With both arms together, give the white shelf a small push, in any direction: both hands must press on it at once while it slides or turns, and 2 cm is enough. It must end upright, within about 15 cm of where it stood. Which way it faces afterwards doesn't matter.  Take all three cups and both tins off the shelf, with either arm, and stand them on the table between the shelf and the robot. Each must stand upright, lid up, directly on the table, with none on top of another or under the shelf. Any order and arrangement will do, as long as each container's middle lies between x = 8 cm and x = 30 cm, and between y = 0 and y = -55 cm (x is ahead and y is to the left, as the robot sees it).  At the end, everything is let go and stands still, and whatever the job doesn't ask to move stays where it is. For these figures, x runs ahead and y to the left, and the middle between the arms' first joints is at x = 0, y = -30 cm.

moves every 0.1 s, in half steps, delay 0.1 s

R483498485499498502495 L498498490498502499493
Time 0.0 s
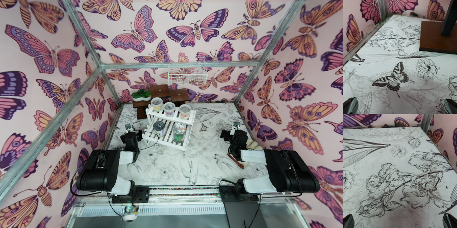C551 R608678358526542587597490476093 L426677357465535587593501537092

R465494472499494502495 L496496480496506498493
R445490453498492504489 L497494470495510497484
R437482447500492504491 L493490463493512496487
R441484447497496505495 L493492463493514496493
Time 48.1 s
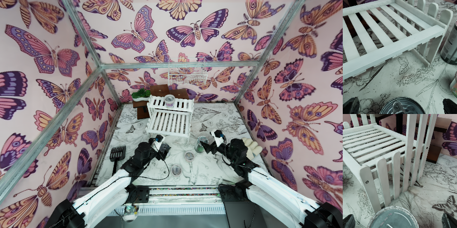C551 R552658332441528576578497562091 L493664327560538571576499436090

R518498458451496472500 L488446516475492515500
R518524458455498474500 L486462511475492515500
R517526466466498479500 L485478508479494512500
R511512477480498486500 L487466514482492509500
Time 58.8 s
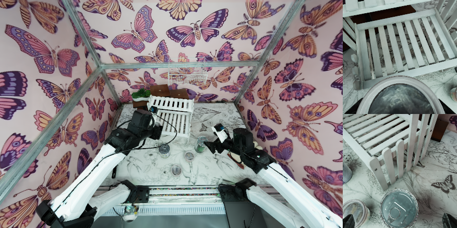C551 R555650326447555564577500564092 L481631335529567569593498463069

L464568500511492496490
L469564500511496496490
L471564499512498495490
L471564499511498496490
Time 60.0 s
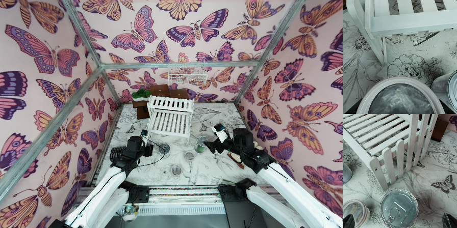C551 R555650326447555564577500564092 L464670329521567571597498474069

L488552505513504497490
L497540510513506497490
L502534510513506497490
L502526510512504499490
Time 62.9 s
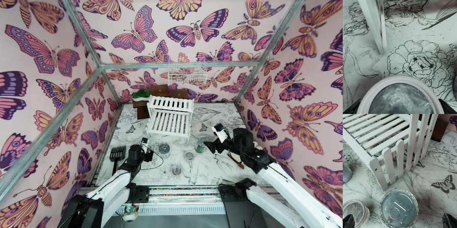C551 R555650326447555564577500564092 L461690329522562575596498473082

hold
hold
hold
hold
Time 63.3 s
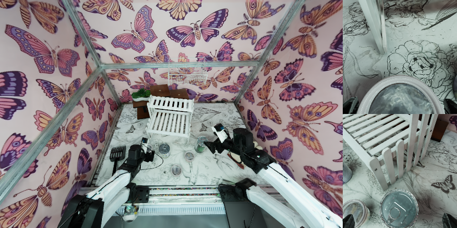C551 R555650326447555564577500564092 L461690329523562575596497473091

hold
L498480490499500502481
L494458481500500500481
L492424471496500503506
L489410463489500504516
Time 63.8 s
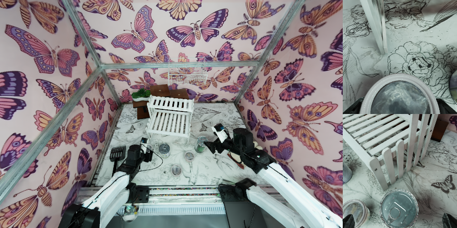C551 R555650326447555564577500564092 L461687328523562575596497473073

L487408454469500509512
L487416445452500512500
L486438446448500515500
L487464445448500515500
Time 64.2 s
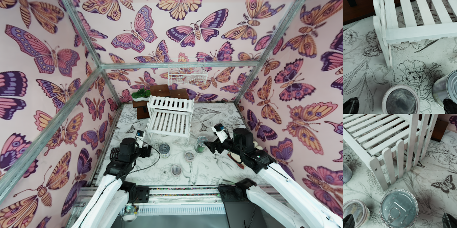C551 R555650326447555564577500564092 L460661327523561576596498473090

L488504447458500513500
L490518457471500510500
L492522467481500506500
L494514479490500506500
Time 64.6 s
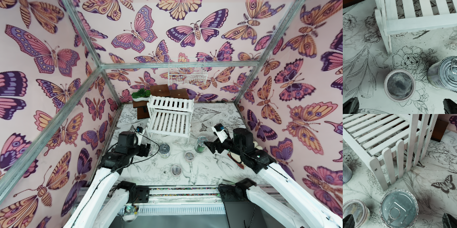C551 R555650326447555564577500564092 L459659322520574564596496473090

L495506488496500505500
L497502492
L496502494
hold
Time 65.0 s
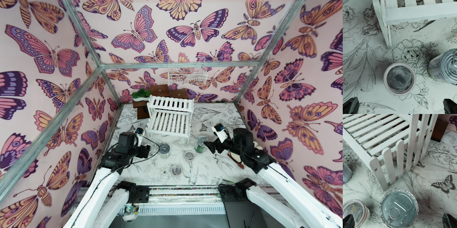C551 R555650326447555564577500564092 L458660320520577561596496474090

hold
hold
hold
hold
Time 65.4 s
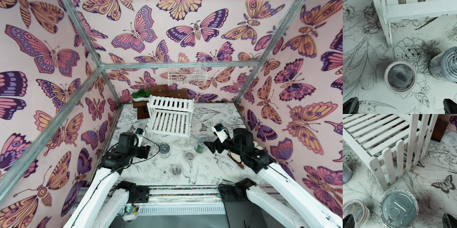C551 R555650326447555564577500564092 L458661320519577560596498474090

hold
hold
hold
hold
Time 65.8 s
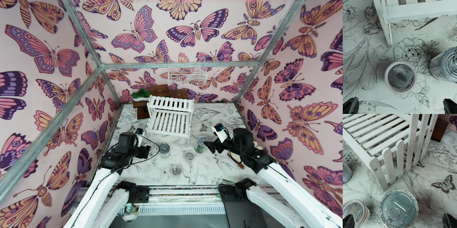C551 R555650326447555564577500564092 L458661320519577561596498474090

hold
hold
hold
hold
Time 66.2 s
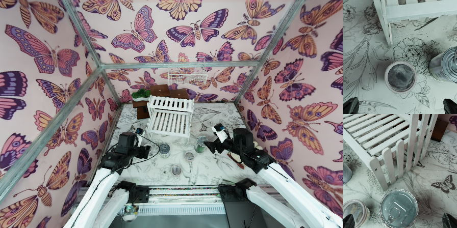C551 R555650326447555564577500564092 L458661320519577561596498474090

hold
hold
hold
hold
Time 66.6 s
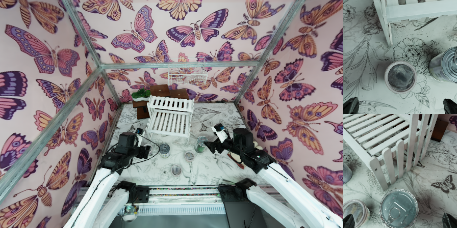C551 R555650326447555564577500564092 L458661320519577561596498474090

done
